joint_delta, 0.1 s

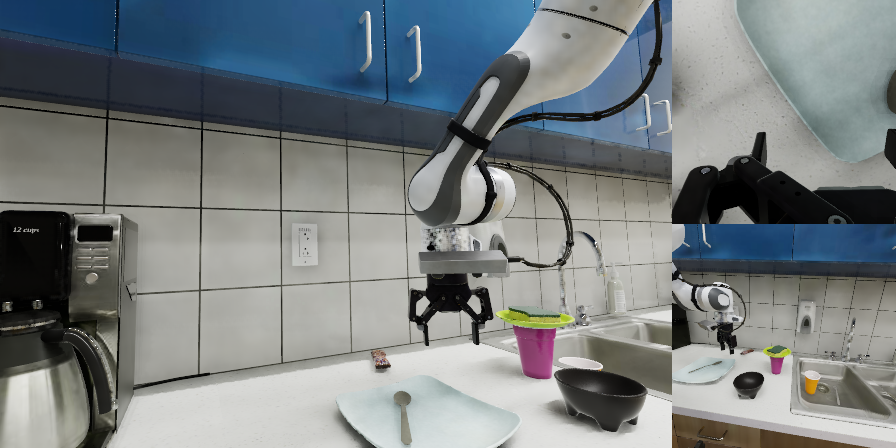R joints 10 9 -6 -128 0 137 27, 538 35 240, -1 -2 -100, 43 90 -2, 88. Camera 14 457 417, 93 -35 8, -35 -94 -2

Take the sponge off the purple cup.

R472486488512513474420500
